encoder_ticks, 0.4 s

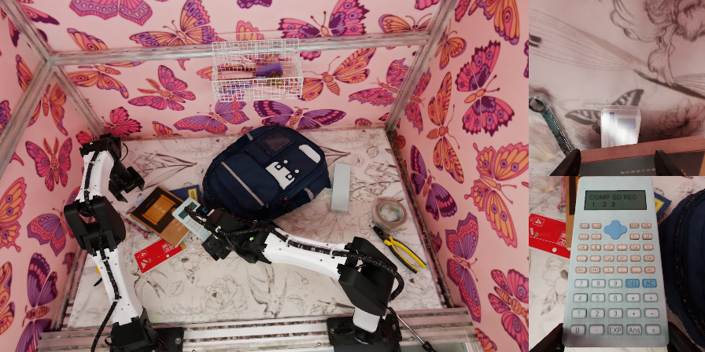R joints 60 101 74 -22 9 10, 258 97 143, 45 50 -74, 74 -68 0, 78. L joints 13 141 131 -82 0 -30, 460 407 62, -2 -1 -100, 68 -73 -1, 58. Camera -96 -45 983, 54 -1 -84, -5 -100 -3
2733,3197,2893,1800,2146,2157,78,2195,3647,3540,1120,2044,1705,58

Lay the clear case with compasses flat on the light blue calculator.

2732,3196,2890,1798,2148,2157,60,2197,3644,3467,1206,2045,1730,58
